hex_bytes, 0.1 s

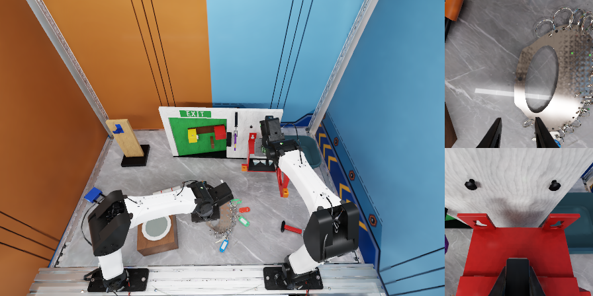R 165 656 553, 4 72 69, 100 -1 -5, 20. L -73 818 332, -3 98 21, 99 0 11, 37. Camera 888, -1 77 64, 100 1 0

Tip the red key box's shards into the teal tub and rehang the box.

7FB7FE800800800800FFF8008008008008008009DE
